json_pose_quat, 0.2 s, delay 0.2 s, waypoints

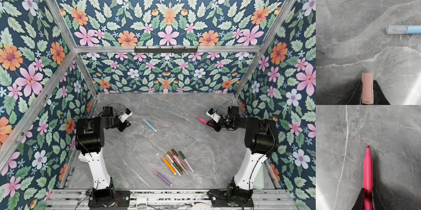R 445 -288 24, 45 55 -70, 77 -64 0, 14. L 451 269 14, 44 -54 -72, -76 -65 2, 14. Camera -113 57 903, 64 1 -77, 0 -100 -1
{"right": {"position": [0.445, -0.288, 0.024], "rotation": [0.167, -0.835, -0.391, -0.350], "gripper": 0.014}, "left": {"position": [0.451, 0.269, 0.014], "rotation": [0.168, 0.843, -0.384, 0.337], "gripper": 0.014}}

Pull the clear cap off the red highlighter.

{"right": {"position": [0.436, -0.288, 0.015], "rotation": [0.174, -0.838, -0.388, -0.342], "gripper": 0.000}, "left": {"position": [0.453, 0.270, 0.011], "rotation": [0.164, 0.844, -0.383, 0.338], "gripper": 0.000}}
